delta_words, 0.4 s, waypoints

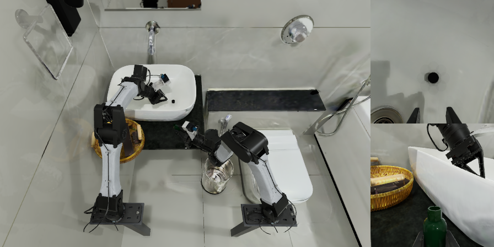R -41 819 515, -85 1 53, 52 -12 84, 22. L -118 800 701, 60 73 32, 48 -1 -88, 29. Camera 905, -1 83 56, 100 1 0

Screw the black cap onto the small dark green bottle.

R up 2 tipaway 0 close 11 L right 12 down 24 away 4 cw 1 open 1
